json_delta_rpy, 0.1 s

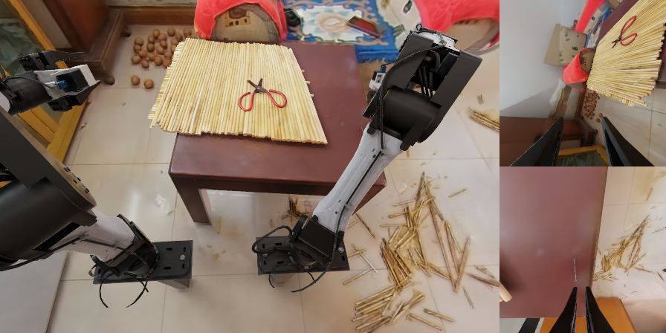R 340 -433 55, 2 -1 -100, -9 -100 1, 13. L 337 267 250, 78 -56 -26, -44 -22 -87, 55. Camera -113 -33 620, 49 -5 -87, -5 -100 3

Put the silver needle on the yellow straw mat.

{"right": {"grip": 0.13}}
